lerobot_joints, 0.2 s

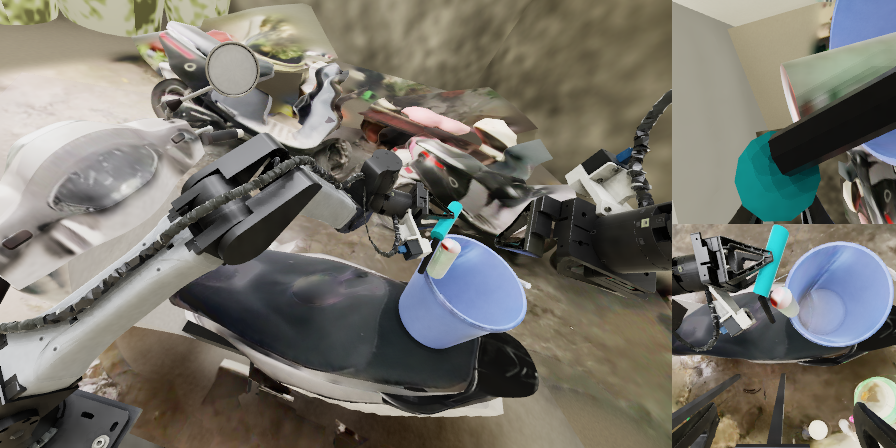R joints -14 78 99 -83 -7 -11, 281 -278 1314, 48 1 -88, -2 -100 -2, 93. L joints -35 147 110 43 49 98, 466 -250 1183, 10 -99 7, 22 -4 -97, 27. Camera 9 5 1504, 70 -8 -70, 20 -93 32
{"right_j1.pos": -13.8, "right_j2.pos": 77.7, "right_j3.pos": 98.7, "right_j4.pos": -83.0, "right_j5.pos": -7.1, "right_j6.pos": -10.7, "right_grip.pos": 100, "left_j1.pos": -35.1, "left_j2.pos": 147.3, "left_j3.pos": 110.0, "left_j4.pos": 43.3, "left_j5.pos": 49.0, "left_j6.pos": 98.0, "left_grip.pos": 29}

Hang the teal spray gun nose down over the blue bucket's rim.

{"right_j1.pos": -13.8, "right_j2.pos": 77.7, "right_j3.pos": 98.7, "right_j4.pos": -83.0, "right_j5.pos": -7.1, "right_j6.pos": -10.7, "right_grip.pos": 100, "left_j1.pos": -35.7, "left_j2.pos": 149.3, "left_j3.pos": 116.1, "left_j4.pos": 41.4, "left_j5.pos": 51.1, "left_j6.pos": 99.4, "left_grip.pos": 0}
